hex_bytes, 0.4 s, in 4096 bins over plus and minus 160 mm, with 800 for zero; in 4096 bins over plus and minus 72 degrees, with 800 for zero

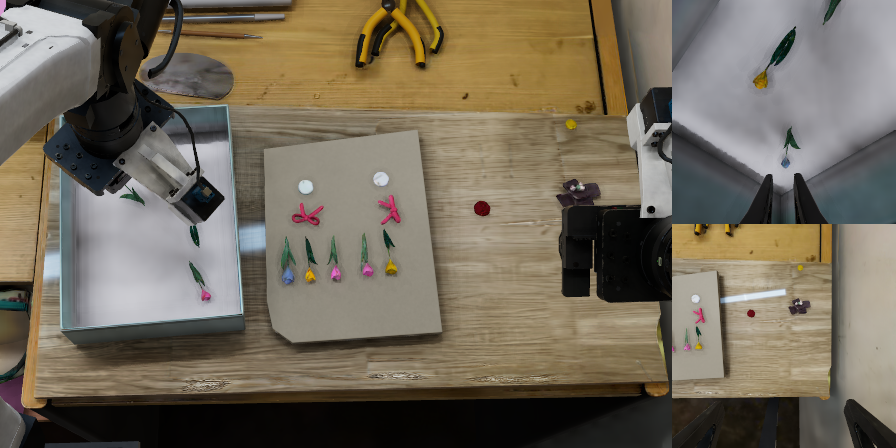R 269 665 224, -1 92 39, 100 0 4, 94. L -159 806 338, -4 100 1, -60 -2 -80, 18. Camera 851, 5 94 33, 100 -6 0

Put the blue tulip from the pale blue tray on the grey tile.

8008008008008008000008017FB8008057FF803D2E
